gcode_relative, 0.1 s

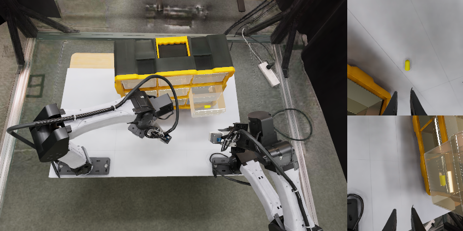R 96 -217 158, 42 50 -76, 89 -7 45, 17. L 134 71 93, 4 5 -100, -84 54 0, 15. Camera -127 1 934, 35 -5 -93, -1 -100 5

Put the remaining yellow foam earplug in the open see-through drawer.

T1 G91 G1 X0.0 Y0.0 Z0.0 A0.0 B0.0 C0.0 S16.3
T2 G91 G1 X-0.3 Y0.8 Z-3.0 A0.4 B0.1 C0.0 S16.0
